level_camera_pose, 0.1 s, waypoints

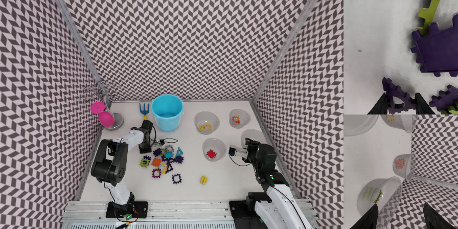R 391 736 381, 7 48 87, 3 -88 48, 63. L -170 870 428, -5 98 18, 17 18 -97, 38. Camera 892, -1 78 63, 100 1 0
R598684345507548587503412548063 L458717357495598518517518403038

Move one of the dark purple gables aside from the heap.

R598684345507548588503412548063 L458715360495597523518523404049
